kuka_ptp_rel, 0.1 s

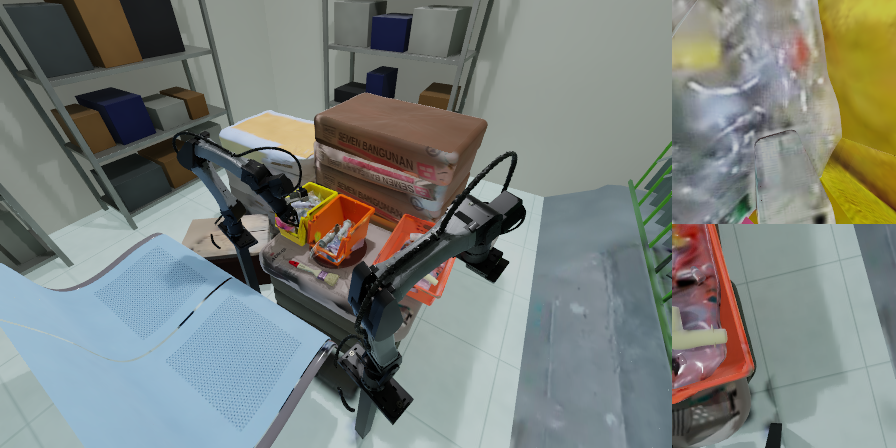R joints -12 77 98 -83 -7 -12, 280 -440 295, 47 2 -88, 3 -100 -1, 92. L joints -61 65 44 -41 -11 -47, 162 179 107, 39 -31 -87, -24 -94 23, 47. Camera -290 -566 841, 50 56 -66, 74 -67 0

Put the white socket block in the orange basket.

R: GRIP(93.2)
L: PTP_REL {A1 0.15, A2 0.43, A3 -0.29, A4 0.65, A5 0.07, A6 0.13}
L: GRIP(47.5)
